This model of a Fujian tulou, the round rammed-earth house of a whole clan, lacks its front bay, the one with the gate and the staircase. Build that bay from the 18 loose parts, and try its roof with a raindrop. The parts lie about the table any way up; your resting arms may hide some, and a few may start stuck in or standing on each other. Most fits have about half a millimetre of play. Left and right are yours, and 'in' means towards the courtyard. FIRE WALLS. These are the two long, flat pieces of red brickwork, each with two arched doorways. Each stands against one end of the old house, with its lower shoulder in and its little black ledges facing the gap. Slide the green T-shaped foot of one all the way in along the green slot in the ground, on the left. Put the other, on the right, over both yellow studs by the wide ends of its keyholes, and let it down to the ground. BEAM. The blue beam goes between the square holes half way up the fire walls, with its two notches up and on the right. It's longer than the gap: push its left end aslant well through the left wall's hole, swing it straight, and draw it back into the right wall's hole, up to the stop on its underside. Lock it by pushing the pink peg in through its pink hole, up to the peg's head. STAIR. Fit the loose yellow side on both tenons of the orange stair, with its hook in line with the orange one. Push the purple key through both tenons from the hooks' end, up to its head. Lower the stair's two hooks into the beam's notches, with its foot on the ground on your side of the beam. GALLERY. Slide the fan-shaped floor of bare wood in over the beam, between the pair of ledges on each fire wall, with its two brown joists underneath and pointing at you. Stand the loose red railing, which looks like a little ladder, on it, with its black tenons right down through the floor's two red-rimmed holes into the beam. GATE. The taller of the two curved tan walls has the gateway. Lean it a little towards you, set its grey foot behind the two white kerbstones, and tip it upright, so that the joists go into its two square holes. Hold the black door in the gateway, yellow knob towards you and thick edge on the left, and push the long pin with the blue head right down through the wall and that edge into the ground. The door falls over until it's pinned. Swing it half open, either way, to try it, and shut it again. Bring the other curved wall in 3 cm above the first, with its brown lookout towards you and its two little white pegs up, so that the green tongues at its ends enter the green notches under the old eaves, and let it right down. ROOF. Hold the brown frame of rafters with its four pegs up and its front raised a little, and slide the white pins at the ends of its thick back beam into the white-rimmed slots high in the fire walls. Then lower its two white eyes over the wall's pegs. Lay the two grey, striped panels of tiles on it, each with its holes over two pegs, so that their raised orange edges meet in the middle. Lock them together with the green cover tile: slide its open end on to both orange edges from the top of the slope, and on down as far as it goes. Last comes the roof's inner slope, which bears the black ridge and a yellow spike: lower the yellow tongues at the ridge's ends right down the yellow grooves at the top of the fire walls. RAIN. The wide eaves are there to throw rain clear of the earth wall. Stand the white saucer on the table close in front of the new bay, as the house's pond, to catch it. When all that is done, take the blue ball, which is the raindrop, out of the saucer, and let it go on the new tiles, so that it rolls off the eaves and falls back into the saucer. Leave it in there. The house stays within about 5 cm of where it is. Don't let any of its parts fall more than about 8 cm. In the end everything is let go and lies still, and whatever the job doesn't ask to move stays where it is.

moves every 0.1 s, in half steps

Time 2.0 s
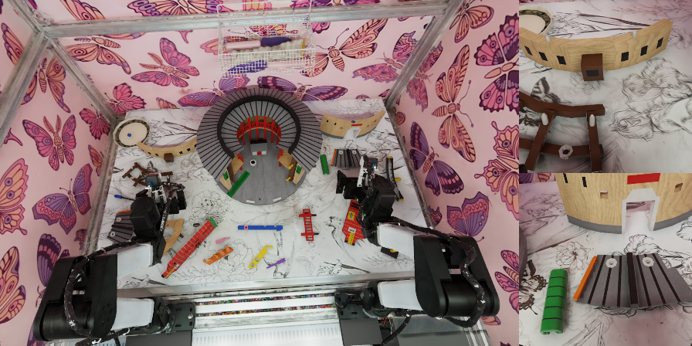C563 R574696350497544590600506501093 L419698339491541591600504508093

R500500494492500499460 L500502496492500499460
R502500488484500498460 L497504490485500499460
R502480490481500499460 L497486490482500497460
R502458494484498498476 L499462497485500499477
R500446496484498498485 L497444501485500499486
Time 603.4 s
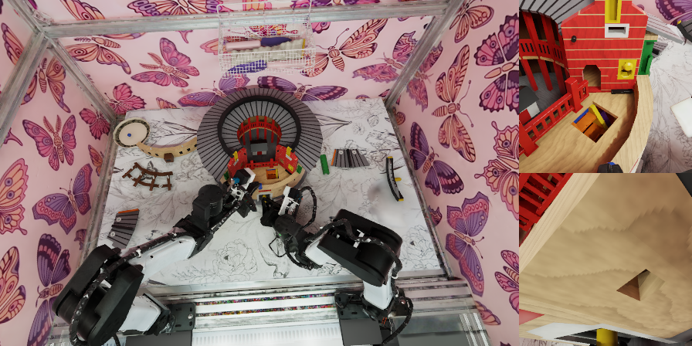C563 R500707330456534583570571508011 L496680333570530565569497427000

L514484509496500511500
L517492511499500508500
L518498513502500507500
L518502513
L515508512
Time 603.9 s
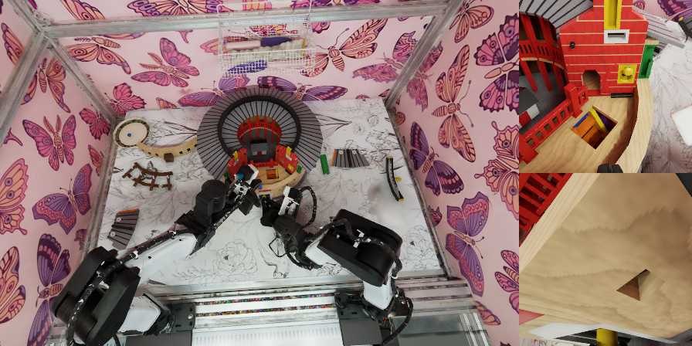C563 R500707330456534583570571508011 L497679334569533564569498427000

L513516511
L514518509
L514516509
L512514509
L512514509
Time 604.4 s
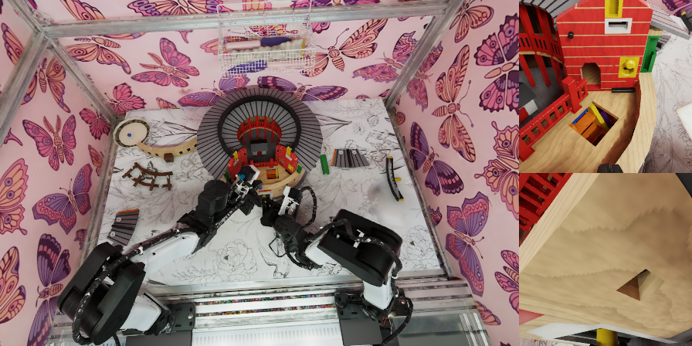C563 R500707330456534583570571508011 L498681334569534564569498427000

L511512506
L509512505
L507514503
L507514503
L507514503
L507514503
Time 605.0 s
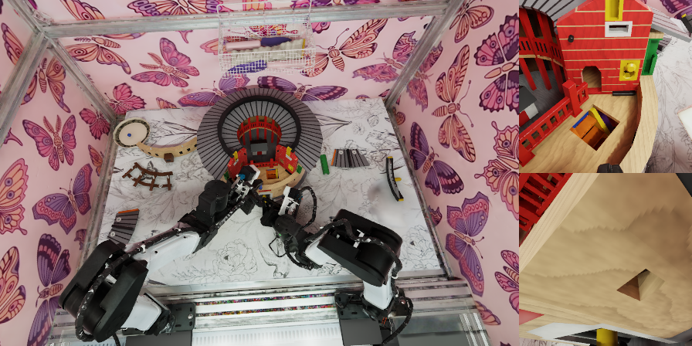C563 R500707330456534583570571508011 L498681335569533565569499427000

L506512502
L504514500
L503512499
L501512498
L501512498
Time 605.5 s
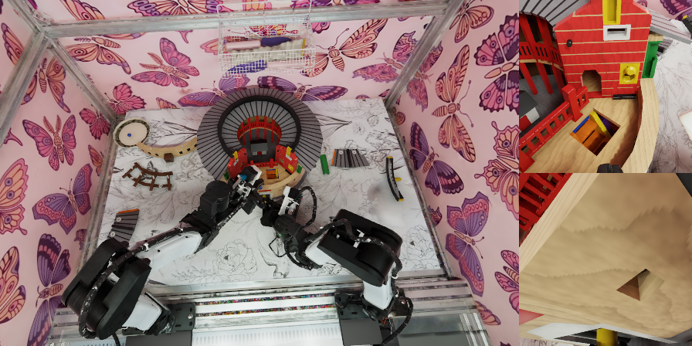C563 R500707330456534583570571508011 L499681335569532565569501427000

L501512498
L501512498
L501512498
L499512497
L497512497
L497512497
R500500500502500501514 L497512497
L497510497
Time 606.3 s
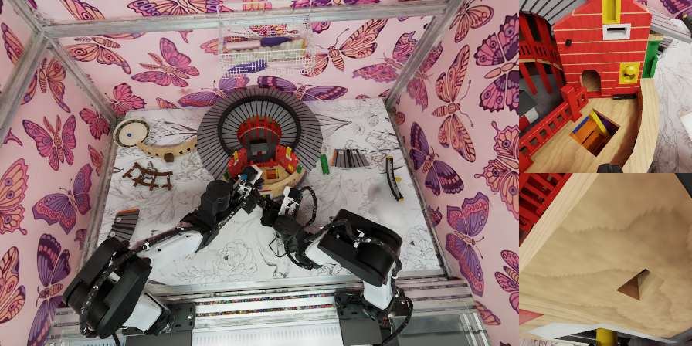C563 R501707330456534583570571508018 L499681335569532565569501427000

L497508497
R495498502502498501491 L498506499
R493498502502498501490 L498504499
R493498502502498501494 L498504499
R494500500 L498504499
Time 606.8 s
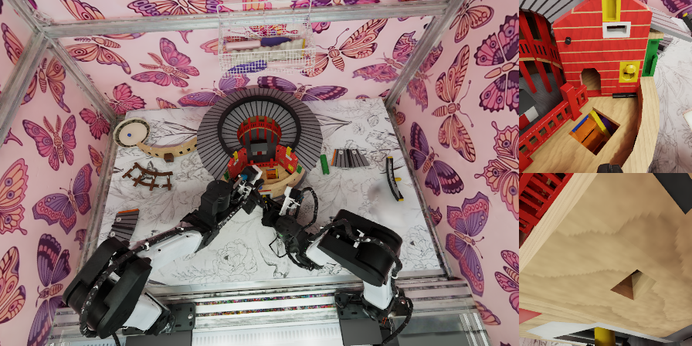C563 R501706330457533584570571508015 L499682335569533565569500427000

R495502502 L498504499
R497502501 L498504499
R497504501 L498504499
R498504499 L498504499
R498502499498498499505 L498504499
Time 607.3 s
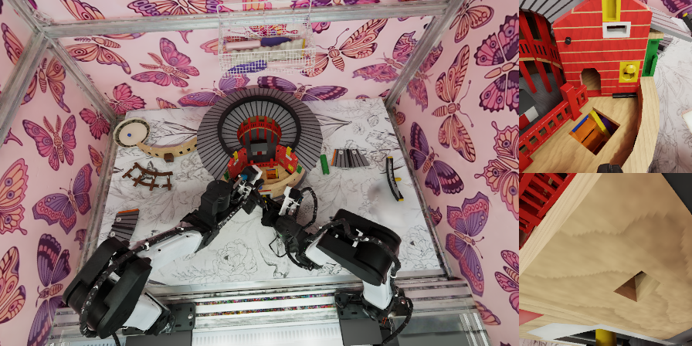C563 R501707330456533584570571509016 L499682335569533565569500427000

R498502499500498500505 L498504499
L498504499
L498504499
L498504499
L498504499
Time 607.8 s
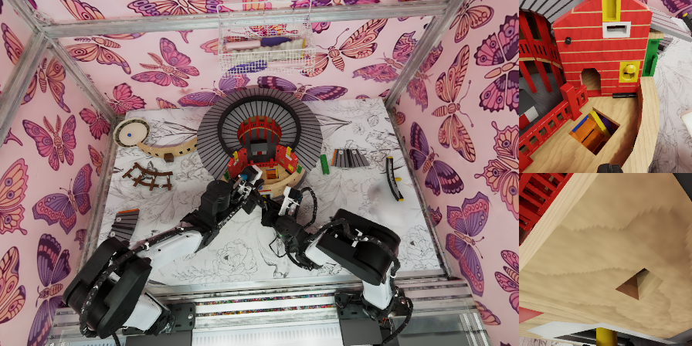C563 R501707330456533583570571509019 L499682335569533565569500427000

L498504499
L499504497
R504496491498502499500 L499504497
R507494481
R514492473
R520486469
R517484477
R516482480
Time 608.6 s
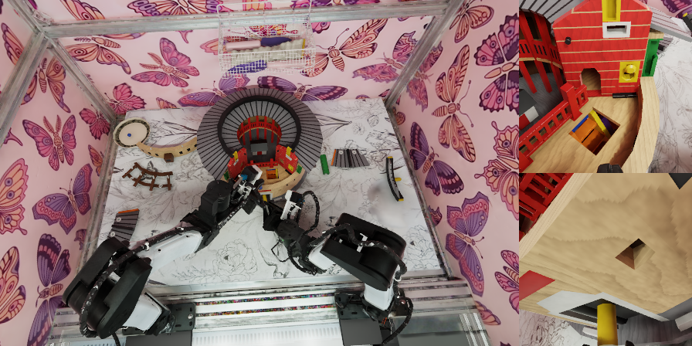C563 R502706326455534583571570510019 L499682335569533565569500427000

R517486483
R518488481
R518486481
R518488481497504501500
R518488481
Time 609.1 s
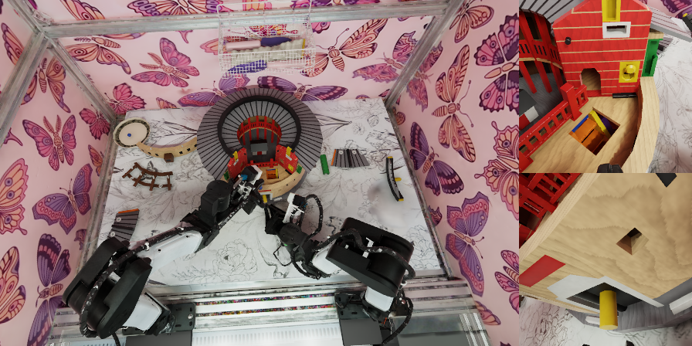C563 R503704323455534583570570510019 L499682335569533565569501427000

R516490487
R512494490
R511498493
R511498493
R511496493
R511496493
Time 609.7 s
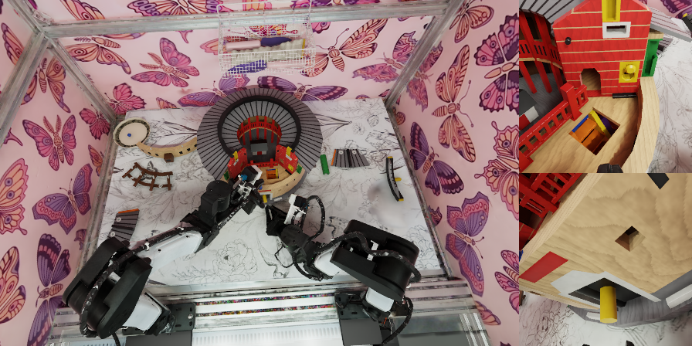C563 R504704322455534583570570509019 L499682335569532565569501427000

R508496496
R504498500
hold
hold
hold
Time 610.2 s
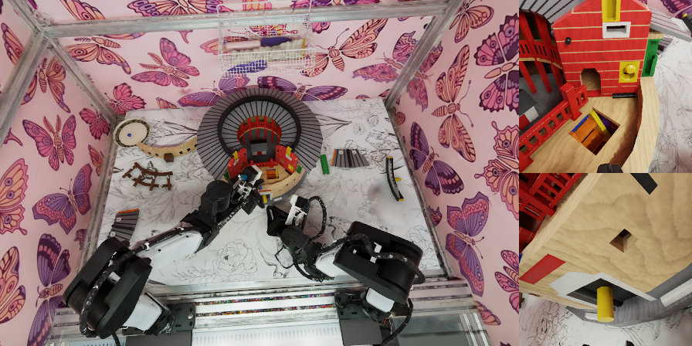C563 R505703322457535583571571507019 L499682335569532565569501427000

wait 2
R518494498499496497500 L495496496
R537492499498494495500 L490488492
R560484499498492495500 L487480489
R570482501496490494500 L486474486
R546490496496490494500 L489474494
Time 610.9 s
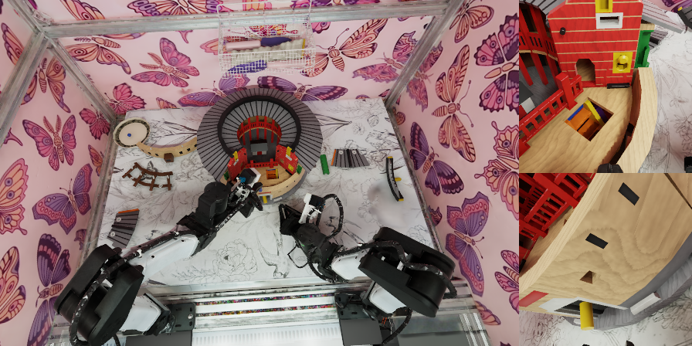C563 R516699322458535584571571506019 L498682332569536563568499426000

R543492495496488494500 L481464493
R550496493493486491500 L476454491508498495500
R543500493493488491500 L478452496510498495500
R546488498496492494500 L484444513516480491500
R544490497498490495500 L500402539534464483500
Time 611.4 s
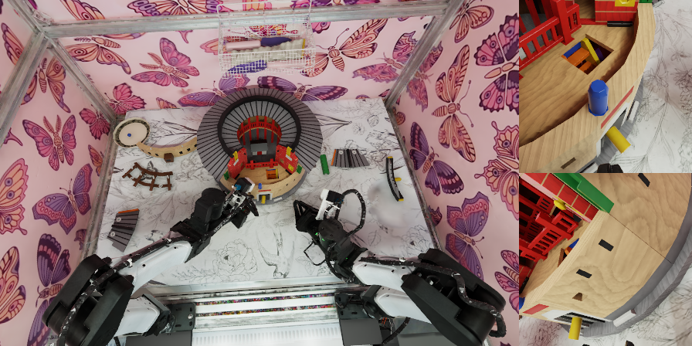C563 R527694323457535583570571506019 L491691325562551560571497430000

R556486498498492495500 L510382542543452476500
R559480503499496497500 L520374537547446473500
R547482500499492497500 L522368538549444467527
R524500494496490494500 L518362548548456464527
R522506493494488493500 L517370547546456462518
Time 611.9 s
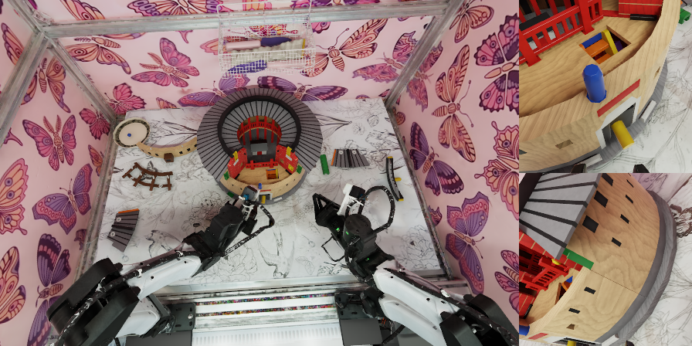C563 R540687325461531586569572505019 L492692323543549576585506447026

R508512490494488493500 L519394539544454461500
R505510493496490494500 L527416529543450460500
R492510493497490497500 L530436522540450462500
R489512494497490497500 L525440524539444459500
R493508497497492497500 L525440524540440457500
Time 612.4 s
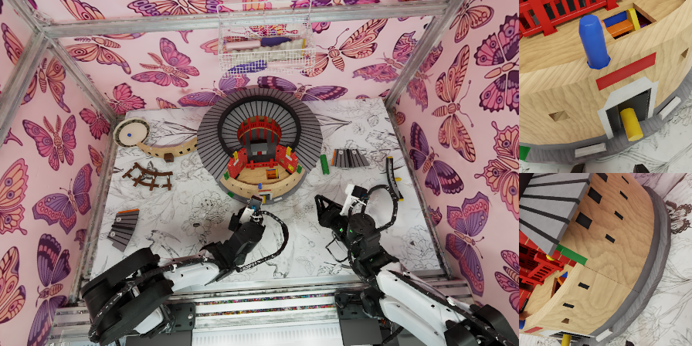C563 R541688324459533585570571506019 L493700321522545587594515469027

R493508497499492497500 L530442522541438453500
R494506498499494497500 L538442523539442453500
R496502500 L542440524537450452500
R497496501 L539442521534456455500
R499496502 L534438523529468457500
